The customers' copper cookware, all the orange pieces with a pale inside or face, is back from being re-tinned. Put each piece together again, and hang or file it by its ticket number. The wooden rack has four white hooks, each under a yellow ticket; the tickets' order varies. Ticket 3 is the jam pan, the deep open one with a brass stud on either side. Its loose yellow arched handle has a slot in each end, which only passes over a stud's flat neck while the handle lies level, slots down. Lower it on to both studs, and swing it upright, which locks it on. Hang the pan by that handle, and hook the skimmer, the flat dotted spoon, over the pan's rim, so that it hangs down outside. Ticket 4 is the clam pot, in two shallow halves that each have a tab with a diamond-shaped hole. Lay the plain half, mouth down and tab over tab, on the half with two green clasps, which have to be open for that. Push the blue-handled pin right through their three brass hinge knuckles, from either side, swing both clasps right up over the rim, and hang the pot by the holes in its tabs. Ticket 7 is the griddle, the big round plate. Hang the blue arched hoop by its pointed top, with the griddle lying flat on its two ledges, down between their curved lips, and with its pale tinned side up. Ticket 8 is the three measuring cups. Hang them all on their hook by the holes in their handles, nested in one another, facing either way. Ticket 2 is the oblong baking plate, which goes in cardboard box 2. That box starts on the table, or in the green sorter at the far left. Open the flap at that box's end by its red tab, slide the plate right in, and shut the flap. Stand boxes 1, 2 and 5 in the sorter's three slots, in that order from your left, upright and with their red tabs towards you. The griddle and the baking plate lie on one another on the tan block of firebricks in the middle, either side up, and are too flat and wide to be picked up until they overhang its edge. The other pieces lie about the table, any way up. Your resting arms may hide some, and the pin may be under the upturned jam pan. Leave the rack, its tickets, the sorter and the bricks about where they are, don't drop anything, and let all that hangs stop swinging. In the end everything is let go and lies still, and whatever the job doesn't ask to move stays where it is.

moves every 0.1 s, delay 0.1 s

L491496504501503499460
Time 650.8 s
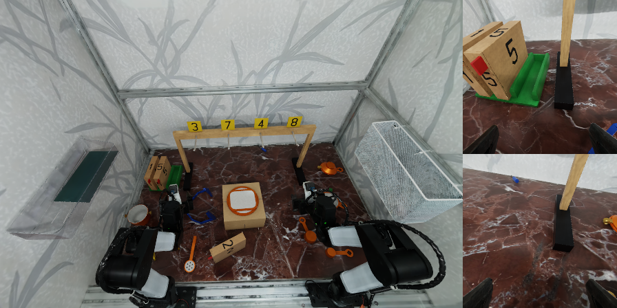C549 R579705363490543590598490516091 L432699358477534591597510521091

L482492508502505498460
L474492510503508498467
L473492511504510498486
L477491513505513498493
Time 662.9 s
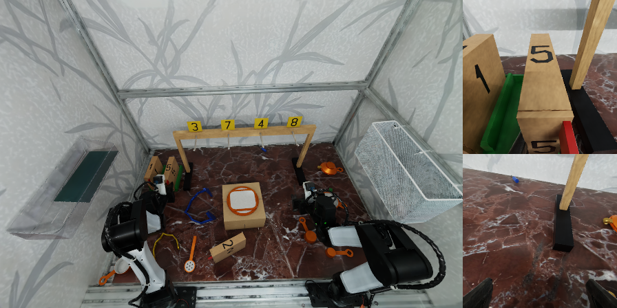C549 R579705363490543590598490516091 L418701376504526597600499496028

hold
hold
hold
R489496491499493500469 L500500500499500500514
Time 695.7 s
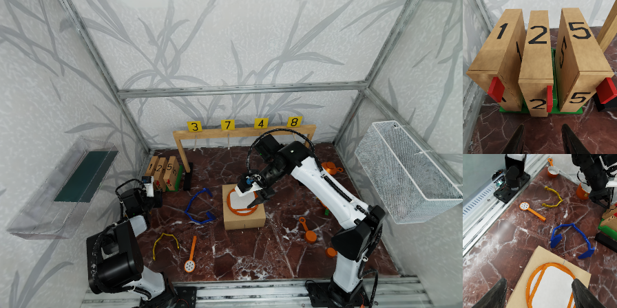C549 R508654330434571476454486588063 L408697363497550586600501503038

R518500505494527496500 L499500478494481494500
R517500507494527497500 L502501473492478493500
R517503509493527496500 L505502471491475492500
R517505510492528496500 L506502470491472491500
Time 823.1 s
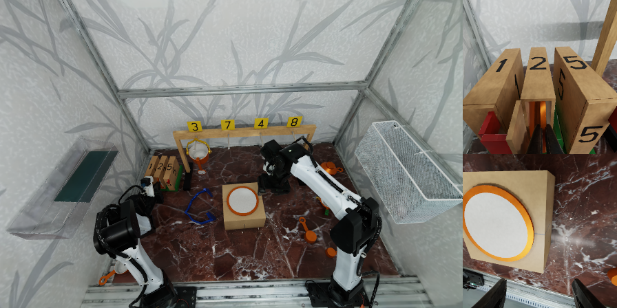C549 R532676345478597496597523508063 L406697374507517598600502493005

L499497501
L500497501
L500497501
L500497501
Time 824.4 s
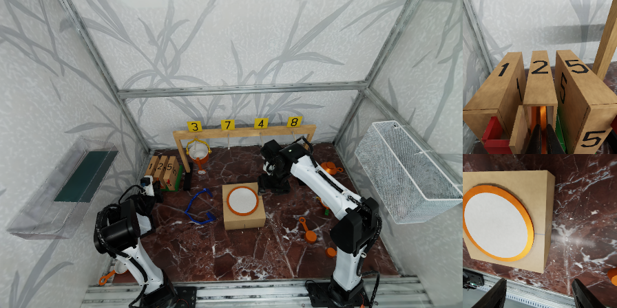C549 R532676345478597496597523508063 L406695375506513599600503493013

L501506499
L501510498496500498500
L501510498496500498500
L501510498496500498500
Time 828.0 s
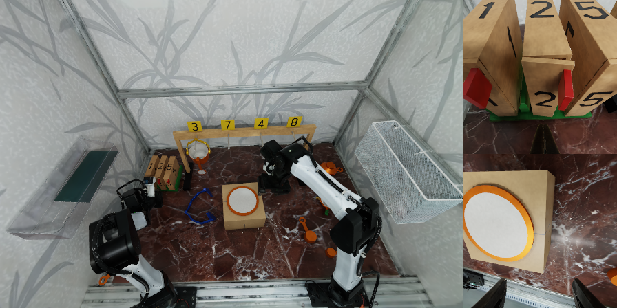C549 R532676345478597496597523508063 L406704367505550587600500494000

L500494486
L499493487
L499491488
L499491488
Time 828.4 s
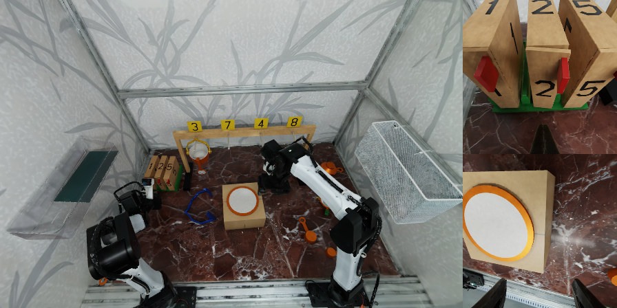C549 R532676345478597496597523508063 L405704364506551586600499494000

L499492490
L500493493
L500495495
L501495495
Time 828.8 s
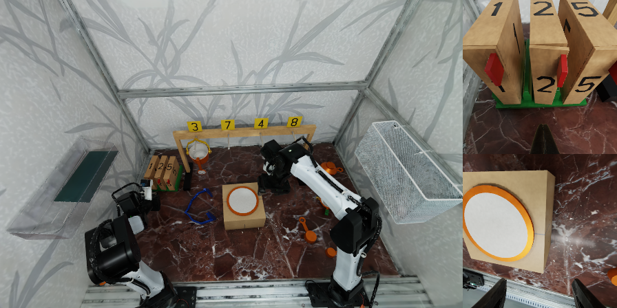C549 R532676345478597496597523508063 L405703363506551586600499494000

L500495495
L500495495
L500495497
L500496499
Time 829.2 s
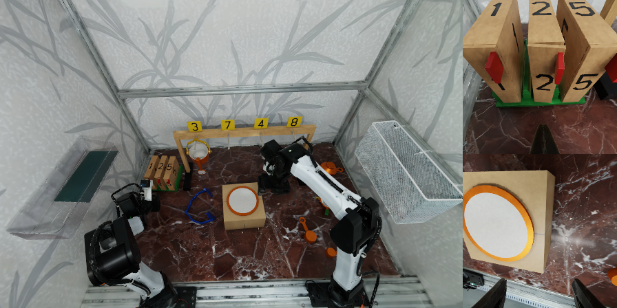C549 R532676345478597496597523508063 L405702362506550586600500493000

hold
hold
hold
hold
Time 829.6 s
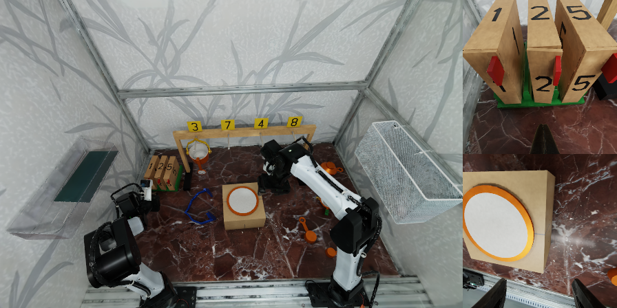C549 R532676345478597496597523508063 L405702362506550586600501492000

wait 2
L504508502499497500500
L507515504499495501500
L508517509500495501500
L506515515500496501500
L500511520501496500500
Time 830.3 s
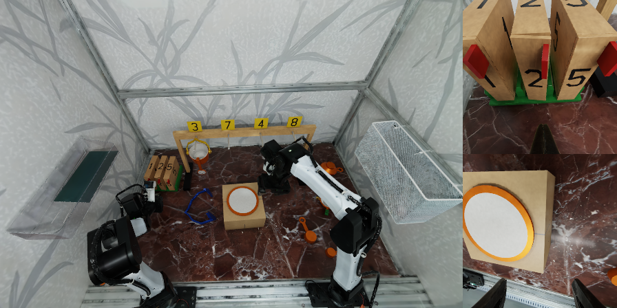C549 R532676345478597496597523508063 L409706363505552585600501494000

L497506523501496500500
L496501528502497501500
L496498530503497501500
L497499527503497501500
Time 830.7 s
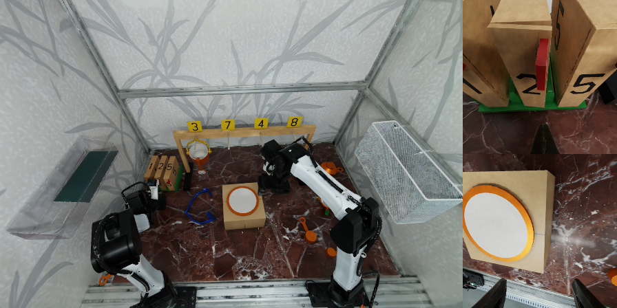C549 R532676345478597496597523508063 L409708368504552585600501494000

L498501523502497500500
L498501517
L497500513
L496493498
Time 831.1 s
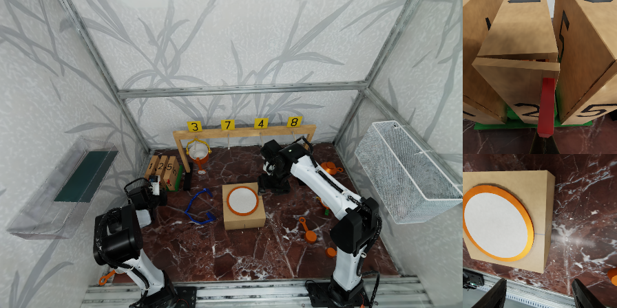C549 R532676345478597496597523508063 L409708371504552586600501495000

L495486485
L496485481
L495485482
L497492489
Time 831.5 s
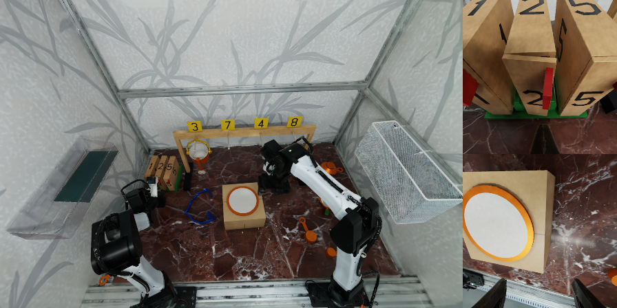C549 R532676345478597496597523508063 L408703367502550587600502497000

L499500490
L500501490
L500499491
L500497492
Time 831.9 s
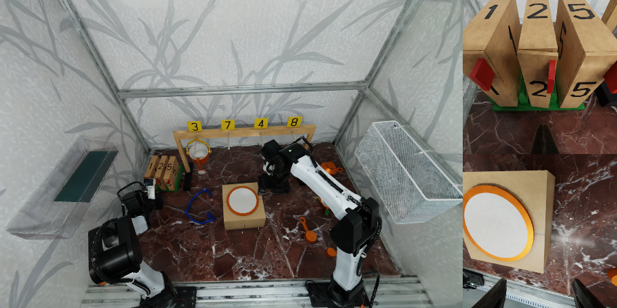C549 R532676345478597496597523508063 L407703363502551586600501497000

L499497493
L500499496
hold
hold
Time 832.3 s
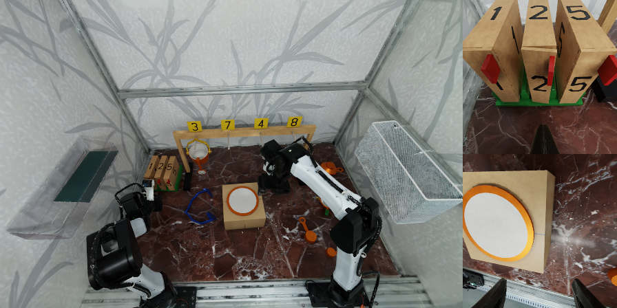C549 R532676345478597496597523508063 L407702362502550586600501497000

hold
L501508502
L502516504499500500500
L504518509
L504517514
L503510519
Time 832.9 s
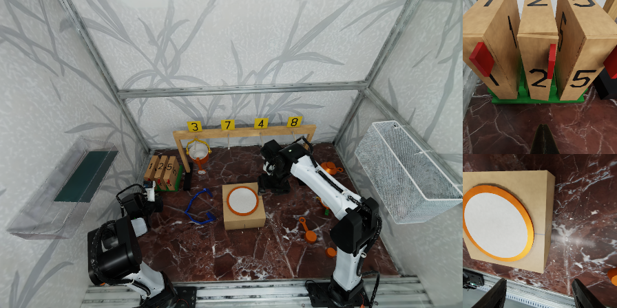C549 R532676345478597496597523508063 L408706362503553585600500496000

L500503524
L496499528503498501500
L495498529503497501500
L497500526502497501500
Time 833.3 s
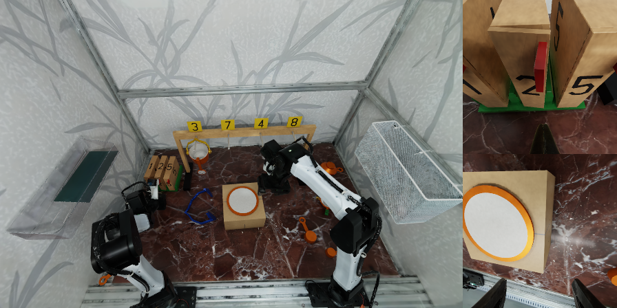C549 R532676345478597496597523508063 L409708368504552585600501495000

L498500523502497501500
L498500517
L497500513501497500500
L495493498501497500500
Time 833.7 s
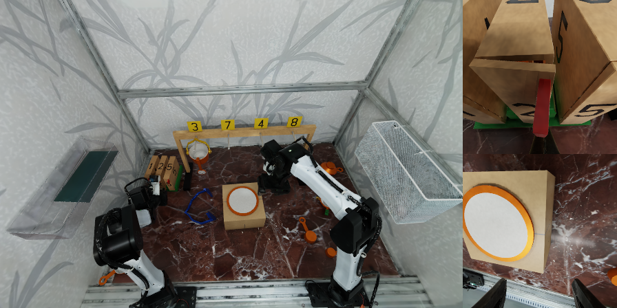C549 R532676345478597496597523508063 L409708371503552585600501495000

L494485485
L495485480
L495486481
L497493488
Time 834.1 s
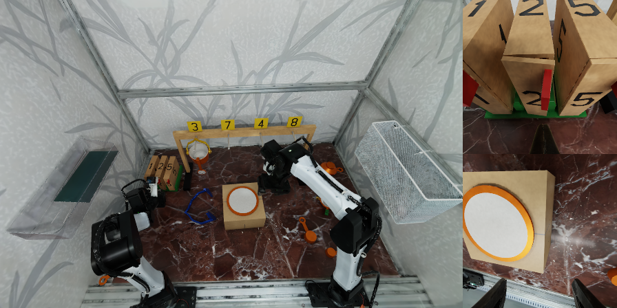C549 R532676345478597496597523508063 L408703367501550586600502498000

L500500490
L500500490
L499498491
L498496492
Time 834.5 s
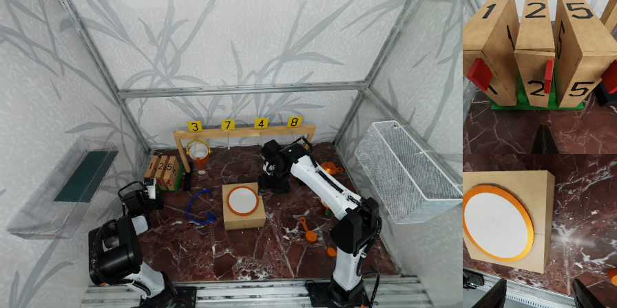C549 R532676345478597496597523508063 L408702363502551586600501497000

L499497493
L500499495
L500500497
hold
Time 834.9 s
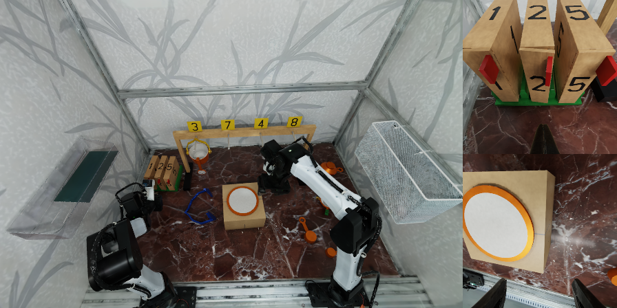C549 R532676345478597496597523508063 L407702362502551586600501497000

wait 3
L500503510
L502505520
L502505520
L501507523
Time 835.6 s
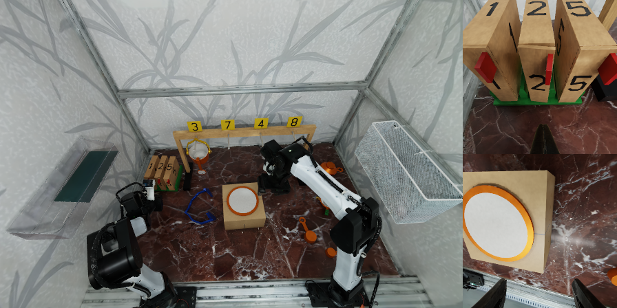C549 R532676345478597496597523508063 L408703364503553585600501496000

L499507521
L499508522
L499506520502498501500
L498502519503498501500
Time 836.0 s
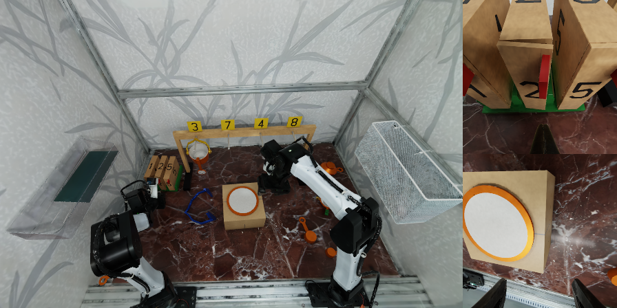C549 R532676345478597496597523508063 L409707367504554584600501495000

L497499519503498501500
L497498519503498500500
L498499519502498500500
L498500518
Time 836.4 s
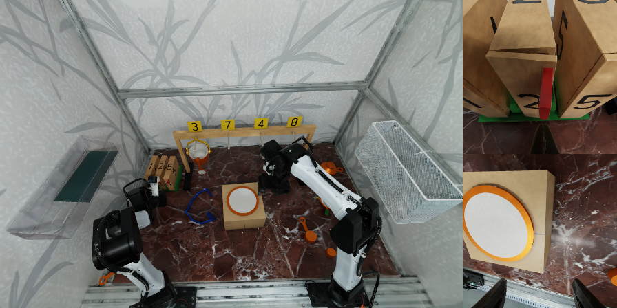C549 R532676345478597496597523508063 L409707370503553585600501495000

L499501517
L498501514
L499501511
L498501509
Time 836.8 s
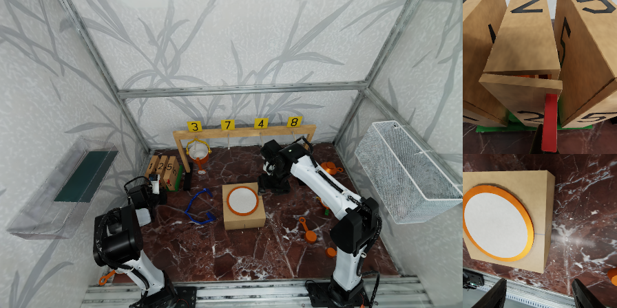C549 R532676345478597496597523508063 L409707372503552585600501496000

L499501509
L499501509
L499501509
L499501507
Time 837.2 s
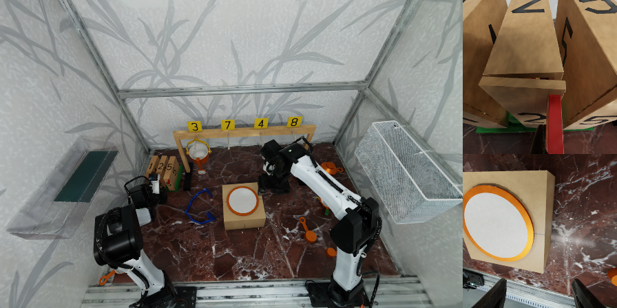C549 R532676345478597496597523508063 L409708373503553585600501496000

L498499505
L499497505
L499495504
L499495504
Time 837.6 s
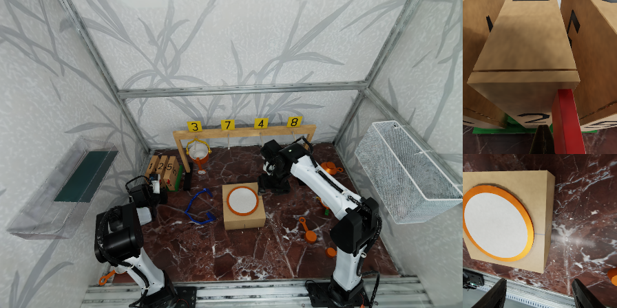C549 R532676345478597496597523508063 L408709373502553584600500498000

L499494504503500501500
L499495504
L500495504
L500495504
L500495503
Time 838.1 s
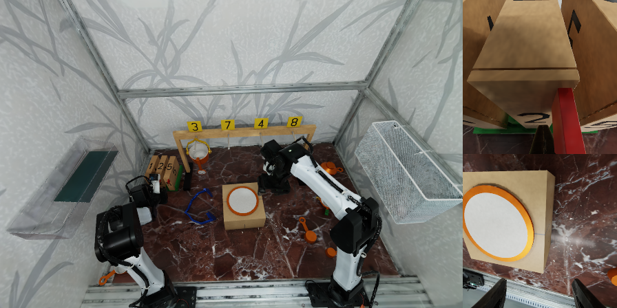C549 R532676345478597496597523508063 L408709374502553585600500498000

L500495502
L500495502
L498491492
L497488484
L496486477
L498488478
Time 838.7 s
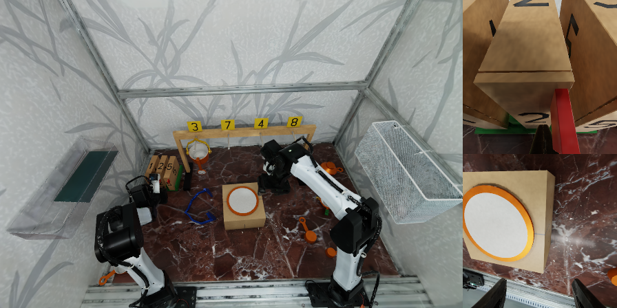C549 R532676345478597496597523508063 L408705373501549587600502498000

L499499473497501498500
L502512470492502497500
L503518467490502496500
L503517469490501496500
